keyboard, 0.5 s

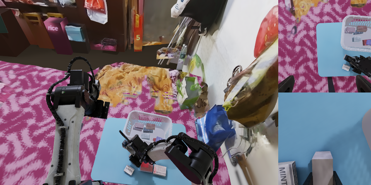R 2 896 311, -31 92 23, 57 -1 82, 27. L -170 531 376, 6 90 44, 99 -1 -12, 94. Camera 934, 2 73 68, 100 -3 0

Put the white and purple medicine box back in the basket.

R> a7 r102 w5 i1 q1 j1 x3
